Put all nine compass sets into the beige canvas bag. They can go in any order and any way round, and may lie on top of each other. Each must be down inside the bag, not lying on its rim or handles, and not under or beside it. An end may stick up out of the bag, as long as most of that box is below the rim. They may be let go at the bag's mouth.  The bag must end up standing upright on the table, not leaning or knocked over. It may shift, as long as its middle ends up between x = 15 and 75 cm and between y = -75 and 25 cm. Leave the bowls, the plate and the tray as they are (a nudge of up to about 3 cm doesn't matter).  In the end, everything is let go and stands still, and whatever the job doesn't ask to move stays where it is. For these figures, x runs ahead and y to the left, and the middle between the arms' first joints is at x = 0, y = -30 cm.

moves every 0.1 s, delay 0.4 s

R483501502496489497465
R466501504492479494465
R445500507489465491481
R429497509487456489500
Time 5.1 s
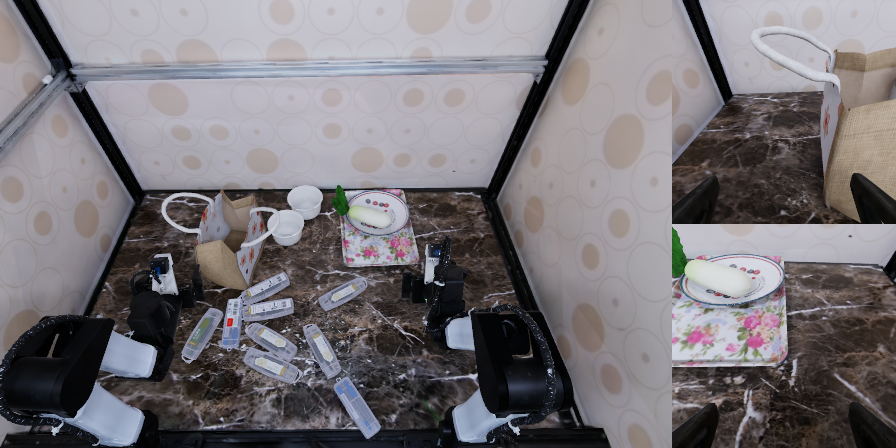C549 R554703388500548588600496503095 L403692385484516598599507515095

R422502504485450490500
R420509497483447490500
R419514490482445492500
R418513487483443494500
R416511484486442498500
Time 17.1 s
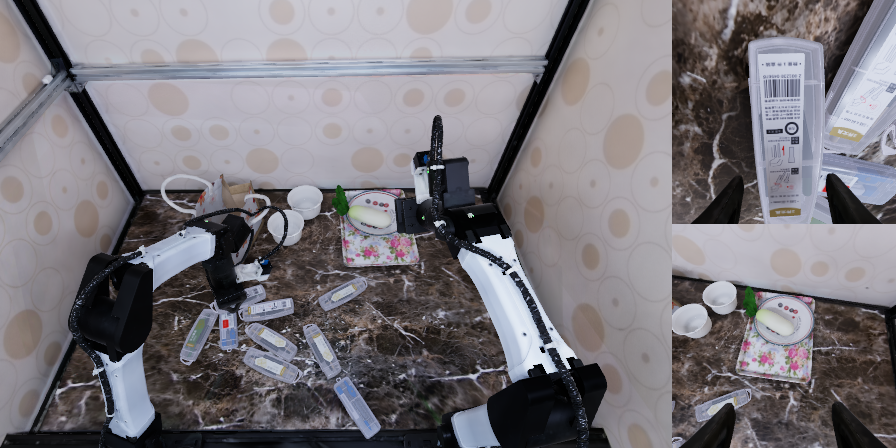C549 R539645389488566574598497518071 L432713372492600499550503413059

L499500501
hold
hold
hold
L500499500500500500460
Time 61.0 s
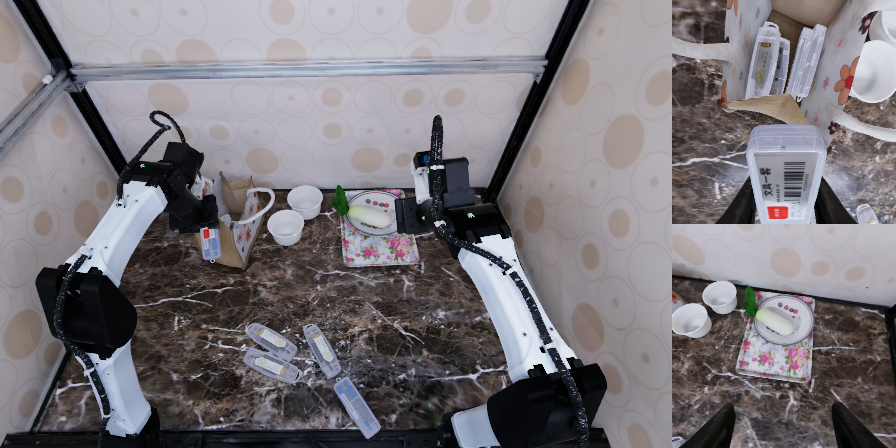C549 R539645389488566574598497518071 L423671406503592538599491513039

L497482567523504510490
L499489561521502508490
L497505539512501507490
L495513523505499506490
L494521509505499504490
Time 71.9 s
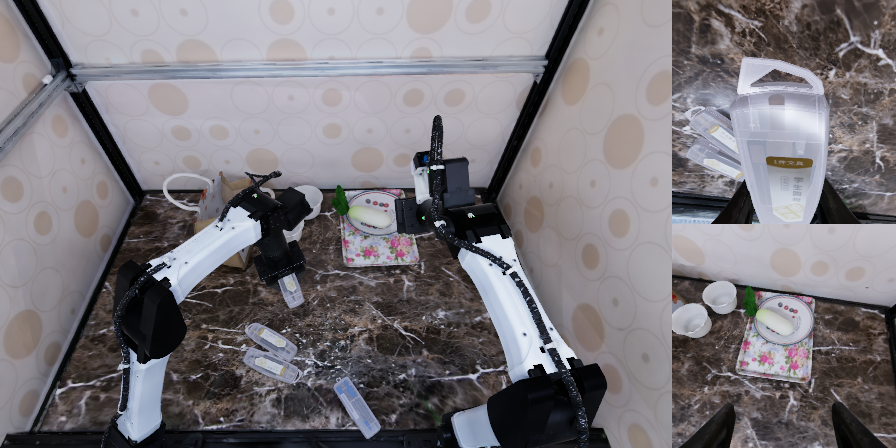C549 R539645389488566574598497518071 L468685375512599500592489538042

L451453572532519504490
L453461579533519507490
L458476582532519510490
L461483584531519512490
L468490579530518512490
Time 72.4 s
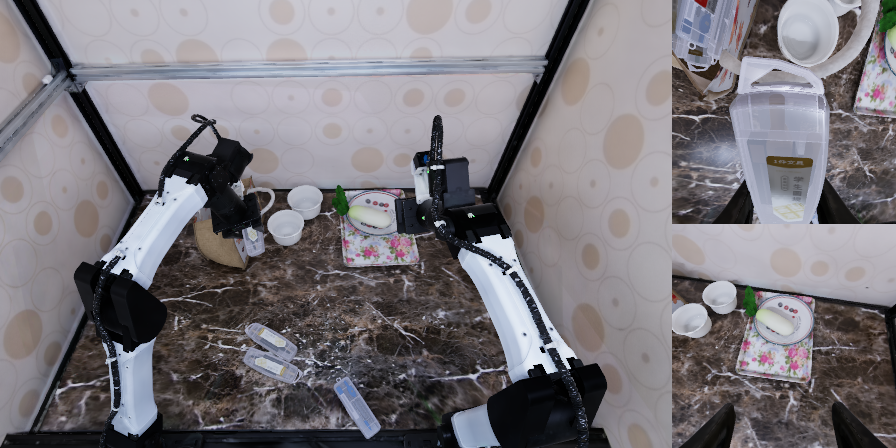C549 R539645389488566574598497518071 L447665399518594529595476518042

L473492575529516512490
L480501557525513511490
L486505547522511509490
L491517527518508506490
L493515514518505504490
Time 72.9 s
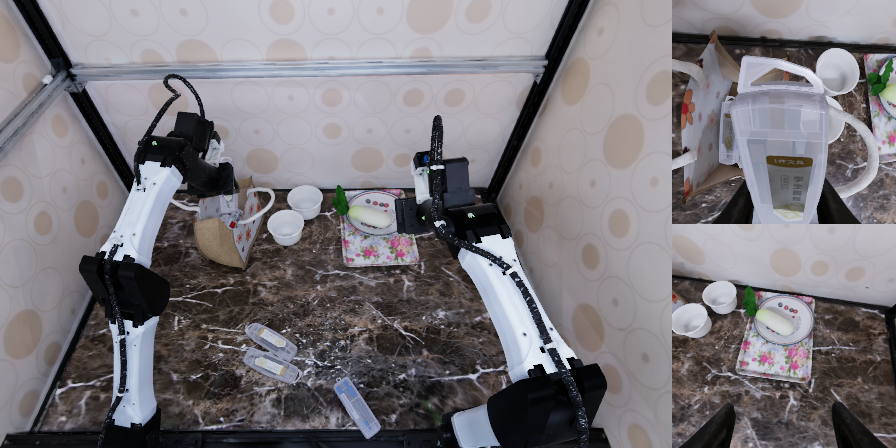C549 R539645389488566574598497518071 L431665426516585551599485495042

L494504507520503501490
L495488513523502500490
L496476520524501499490
L496482516519501499490
L496483513514500500490
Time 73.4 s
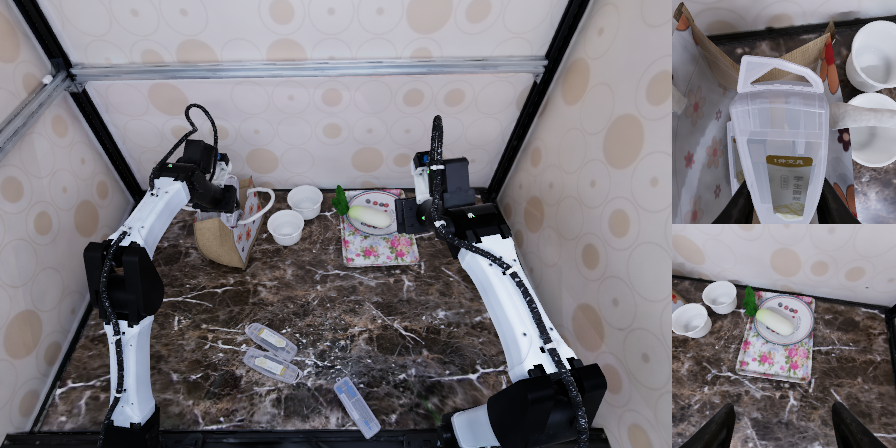C549 R539645389488566574598497518071 L428691427514587548599492486042

L497483510511500500490
L497483508508500500490
L498483506507500500490
L498483505507500500490
L498482505507500500490
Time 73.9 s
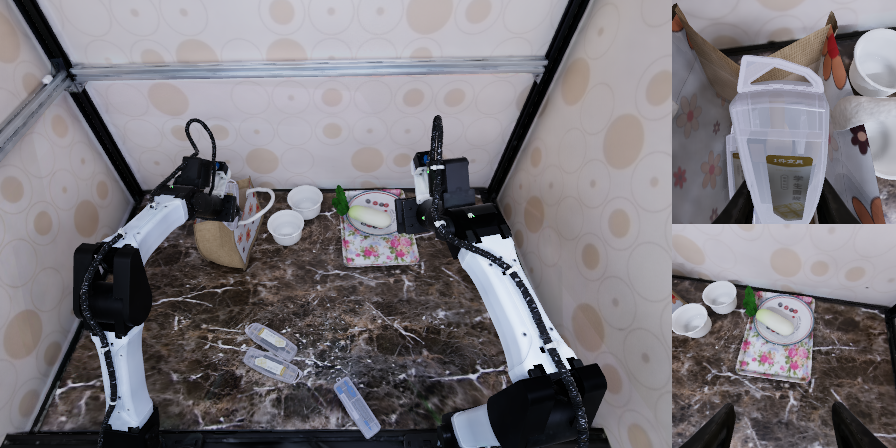C549 R539645389488566574598497518071 L428691430515579560599494484042

L498483505506500500490
L498483505505500500490
L498484505505500500490
L498486505505500500490
L498489505504500500490
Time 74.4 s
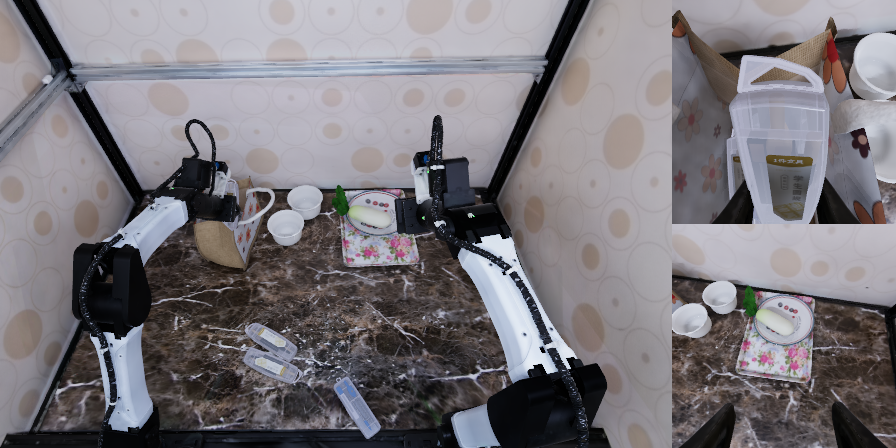C549 R539645389488566574598497518071 L428690431515578561599494484042

L498494504
L499499502
hold
hold
hold
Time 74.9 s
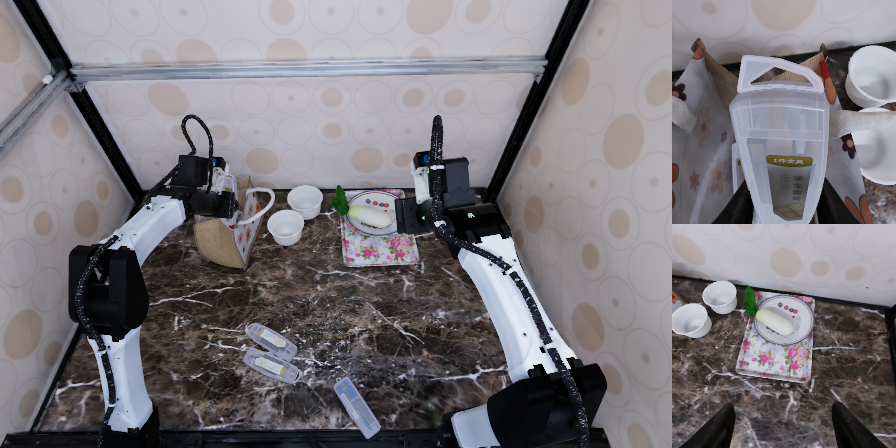C549 R539645389488566574598497518071 L427686431515575565599494484042

L501500501500500500519
L501500501500500500519
L500483495500501500517
L499466489
L505457473497505502500
L511454458494508503500
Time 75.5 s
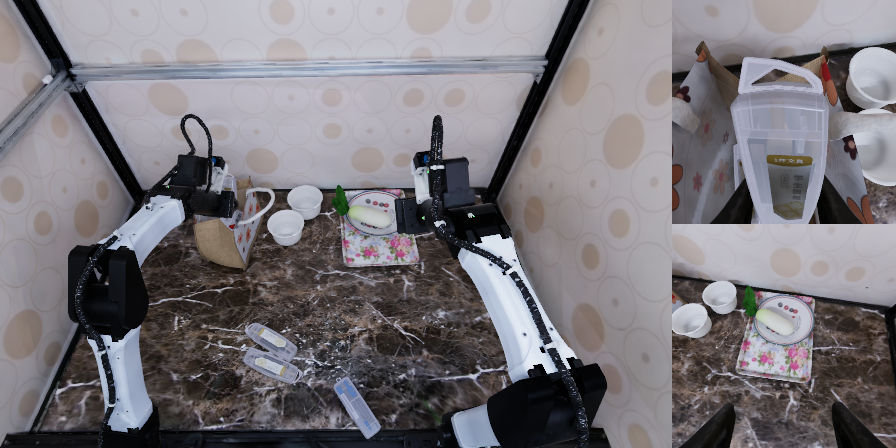C549 R539645389488566574598497518071 L427686432515575565599495484059

L524468439489515507513
L534485427484520509512
L549509418479527513507
L554525414477531517500
L553539414476534520500
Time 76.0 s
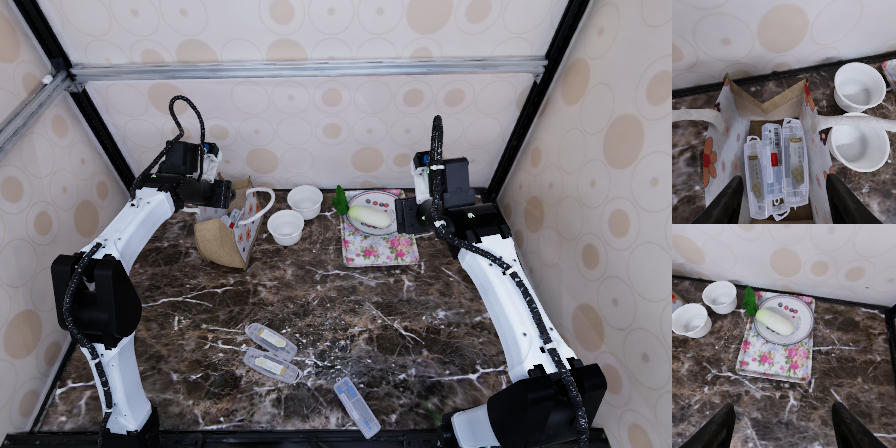C549 R539645389488566574598497518071 L427668425515573567598498480065

L549547414475536523500
L544549416477537524500
L542547417479538525500
L540547417481540526500
L539545419483542526500
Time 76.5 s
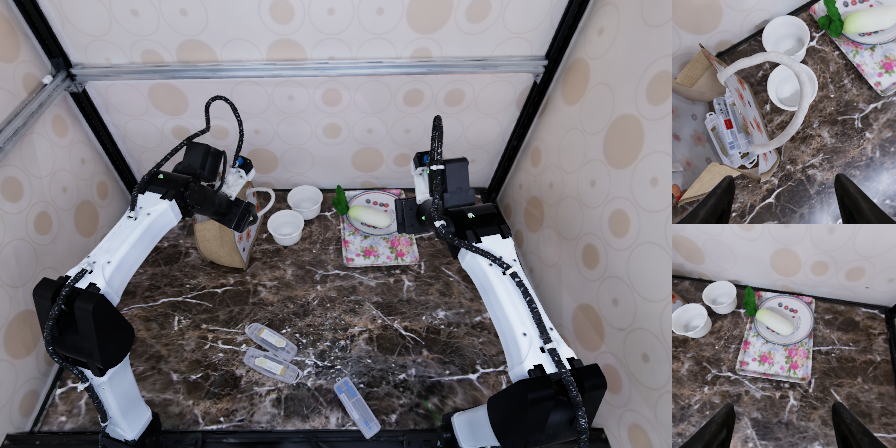C549 R539645389488566574598497518071 L449668398524585547582508444072

L537547420484543526500
L534551422485544527500
L532555422486545527500
L531555423487545527500
L529552424490546526500
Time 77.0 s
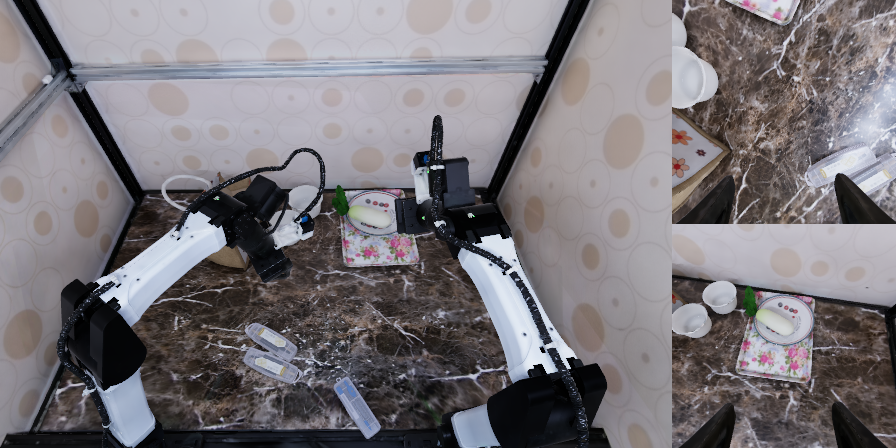C549 R539645389488566574598497518071 L471677370519595525539516409072

L529549426493546525500
L529544428496546522500
L531540430498545520500
L528538434500543518500
L526538439501541517500
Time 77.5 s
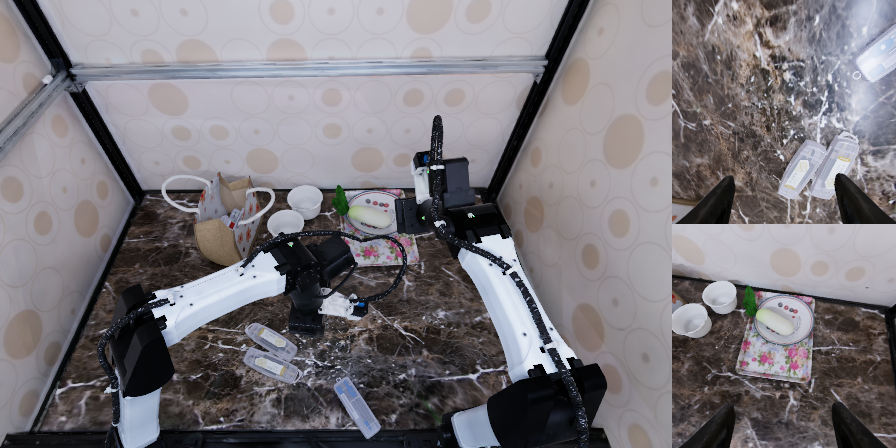C549 R539645389488566574598497518071 L490692343506599511476512404072

L515534451501533515500
L508530462501526513500
L497523479501515512500
L491517491500508511500
L487515497500503510500
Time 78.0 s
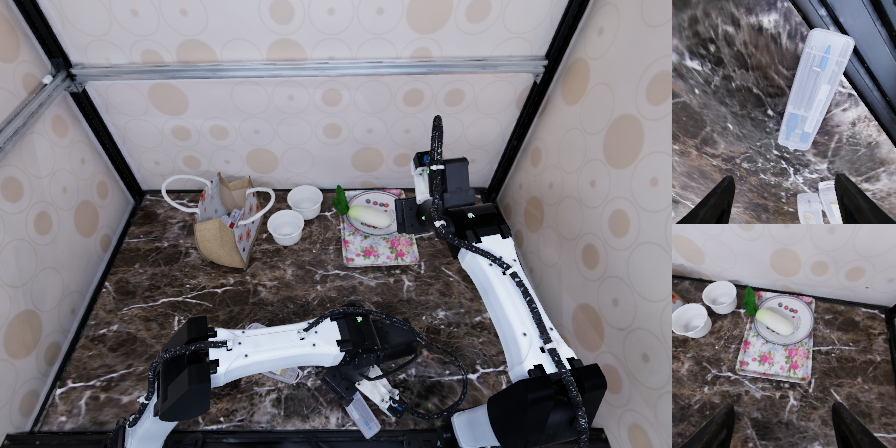C549 R539645389488566574598497518071 L509702317502599512427510432072

L485516497499502510500
L484516496499501511500
L484517496498501511500
L484515496498500510500
L487510496499500508500
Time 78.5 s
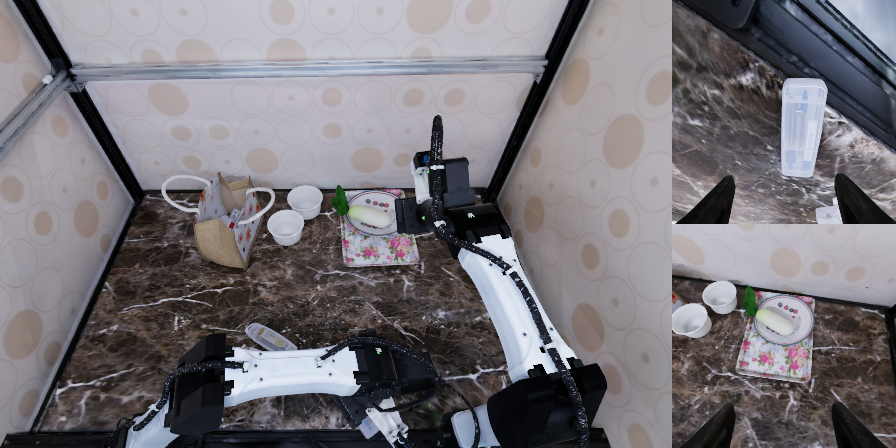C549 R539645389488566574598497518071 L512704313502599515419511442072

L491503497499500504500
L494501498
L496501500
L497501499
L498501499
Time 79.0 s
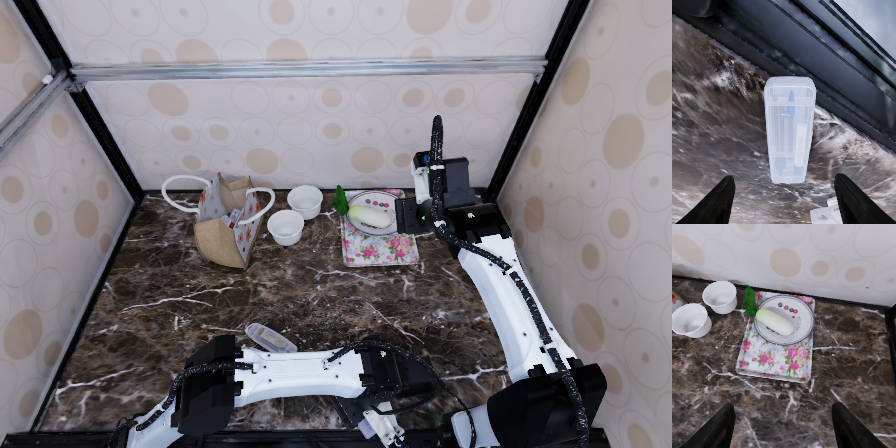C549 R539645389488566574598497518071 L508708312495599514418504443072

hold
hold
L501498500
L501498500
L502498500
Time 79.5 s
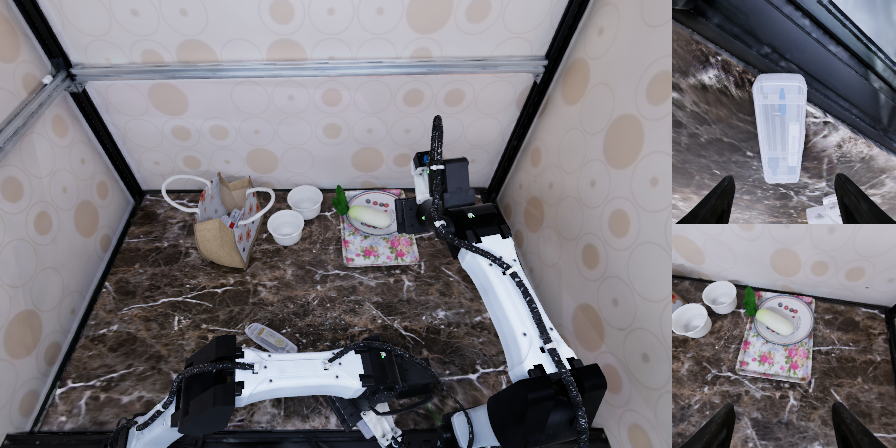C549 R539645389488566574598497518071 L507708312493599513418502443072

L502498500
L502498500
L502498500
L502508501
L503519503500502499500
L502526503
L504527503
L505523504
L505520504
L504517503500501499490
L502516503500500500490
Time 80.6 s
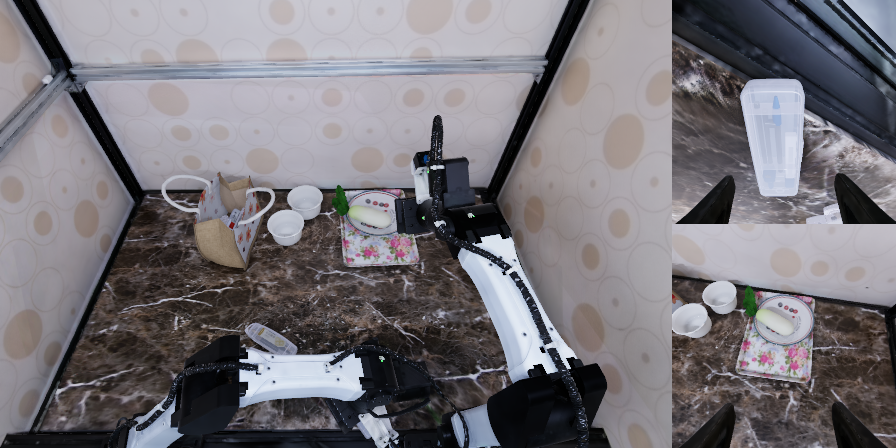C549 R539645389488566574598497518071 L506714312492599513417501444072

L501513503500500501494
L501511503
L500511503
L500511503
L500510503
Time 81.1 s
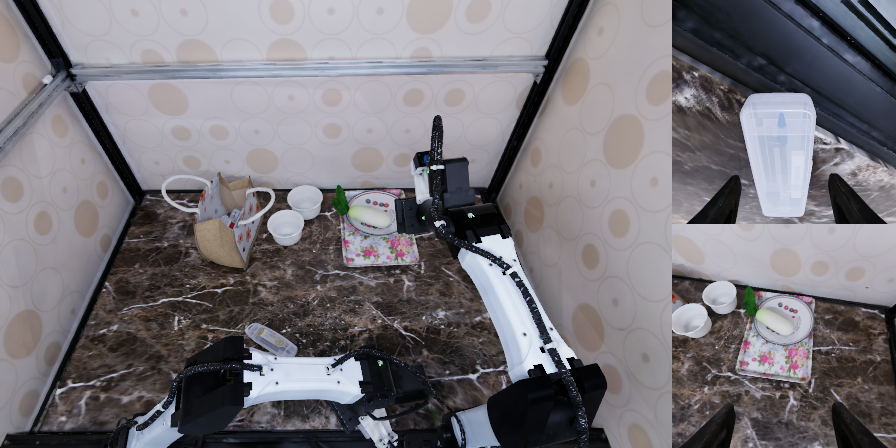C549 R539645389488566574598497518071 L508716312495599514417504444063

L500508503
L500504502
L501500502
hold
hold
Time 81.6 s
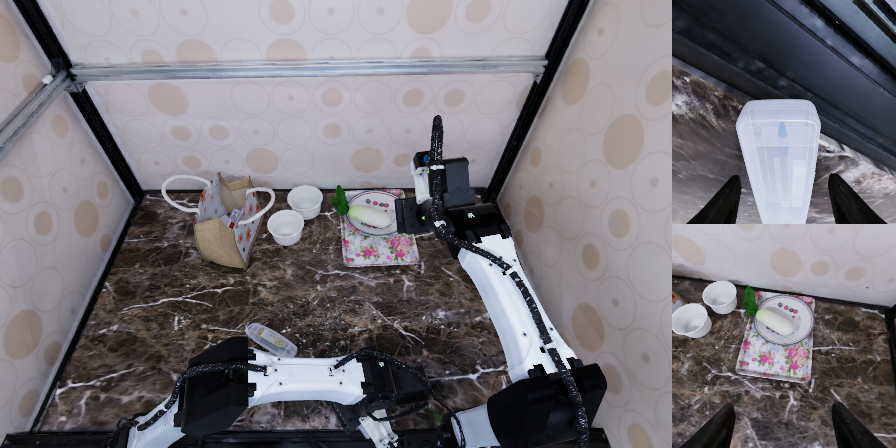C549 R539645389488566574598497518071 L507719312493599513417502444063

hold
L501499500500500499460
L501499500500500499460
L500499500500500499471
L499498500500500500476
L498482502500499500476
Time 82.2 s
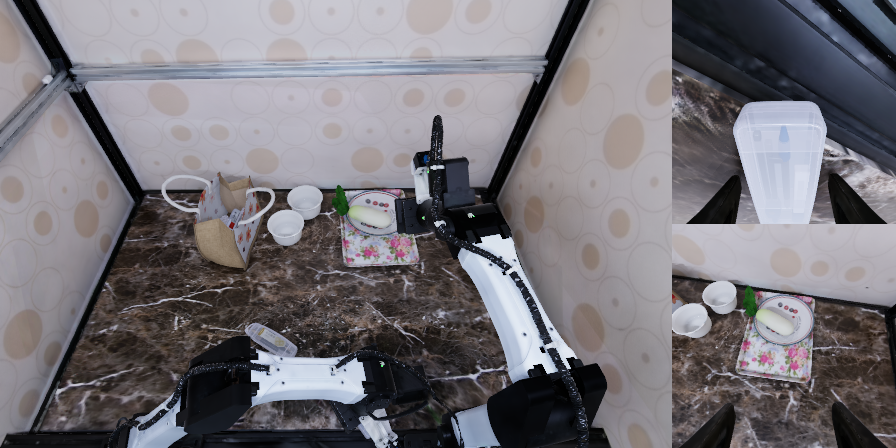C549 R539645389488566574598497518071 L507719313494599513417502444044

L496466504500497500476
L488451518501489500490
L481440531501482499490
L467436546502472498490
L458436555502465498490
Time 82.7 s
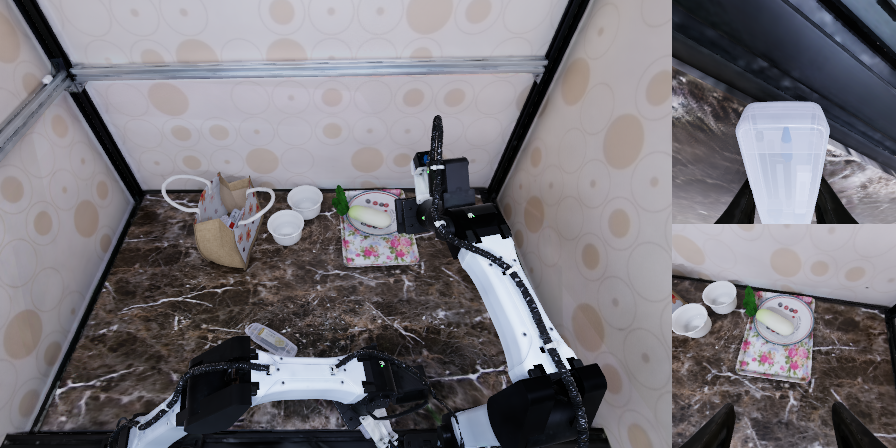C549 R539645389488566574598497518071 L507718313493599513417502444040

L453441559503461496490
L452447559504459496490
L452451558505458494490
L454452557507458492490
L454453557509458490490
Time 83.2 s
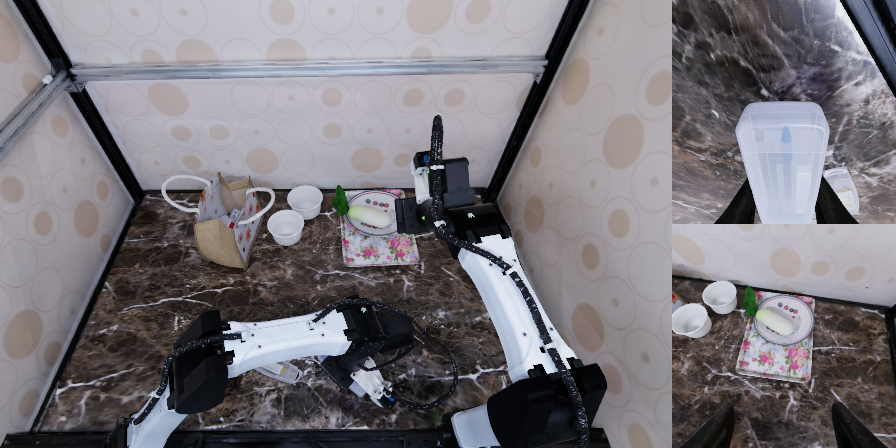C549 R539645389488566574598497518071 L498701333491599512440504420040

L455452558510457489490
L455453560512457487490
L456453561514458486490
L455455561515458485490
L457453561517459484490
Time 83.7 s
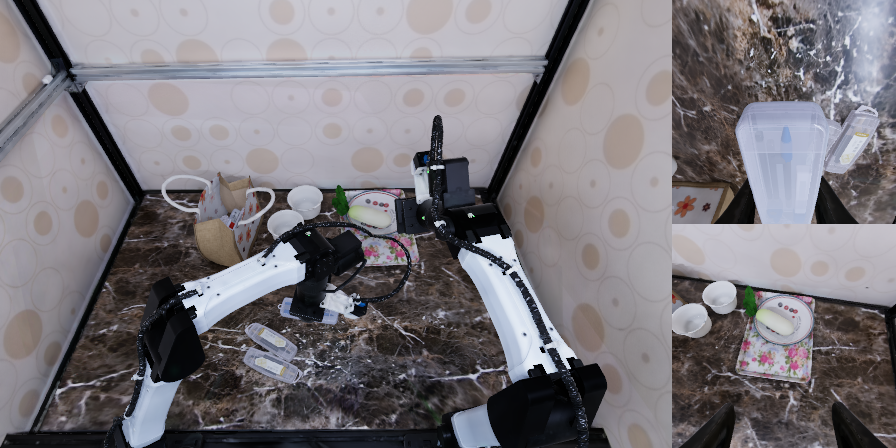C549 R539645389488566574598497518071 L479688358492599513492512401040

L458453563519460483490
L458455564520460482490
L458460567521461481490
L459464570522462481490
L459472574522463480490
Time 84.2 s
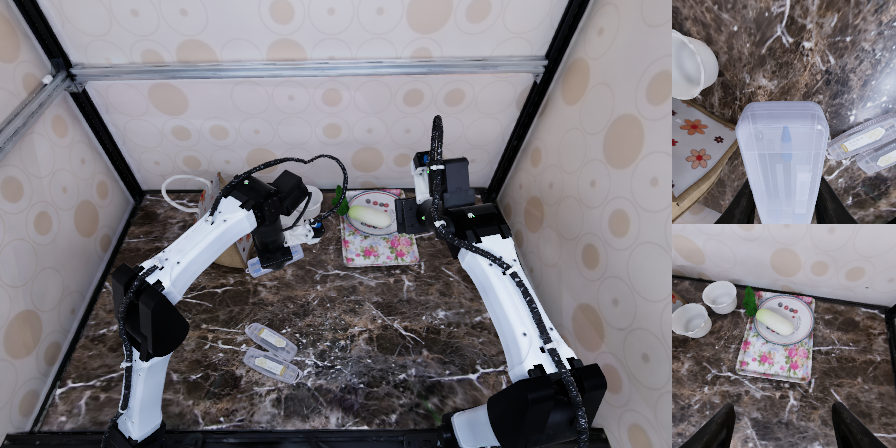C549 R539645389488566574598497518071 L460675384497597525546523414040

L460478577522464480490
L462484576521466479490
L464486576521468479490
L470491569520472480490
L474495562518476481490
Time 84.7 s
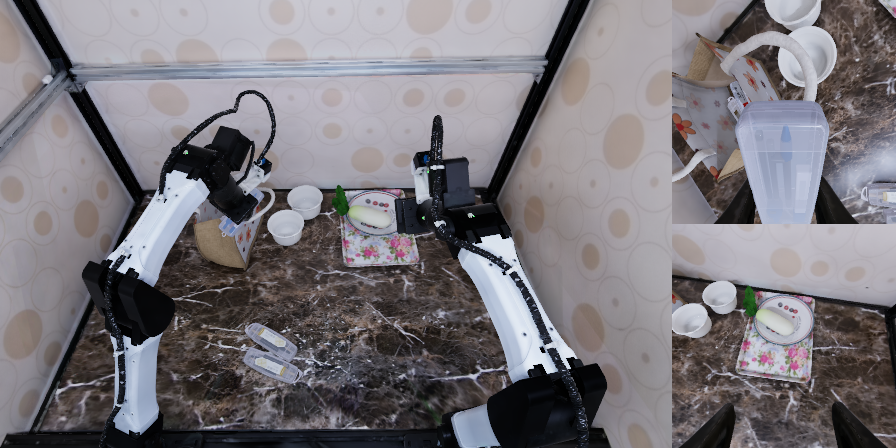C549 R539645389488566574598497518071 L440664410498589546585526453040

L483504546514482484490
L490509536512487486490
L498520519510492490490
L503524507510496493490
L506508502514498494490
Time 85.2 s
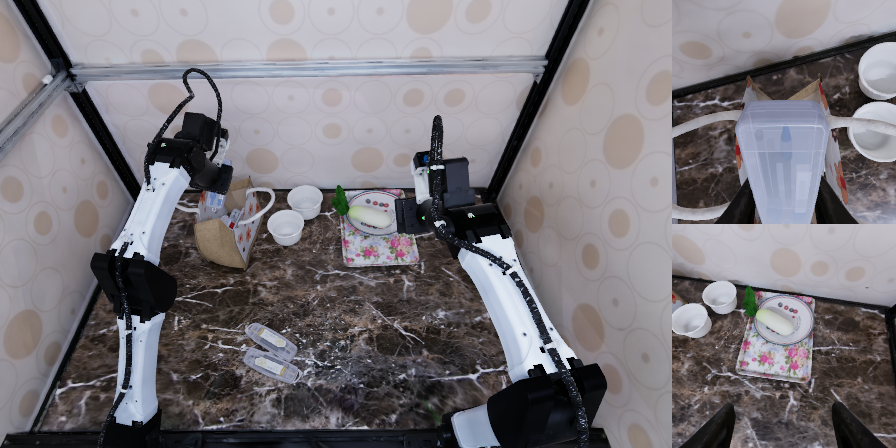C549 R539645389488566574598497518071 L423667433495581558599514490040

L506488509520498495490
L507475517522499495490
L507475517520499495490
L507474515516499496490
L506475513513499497490
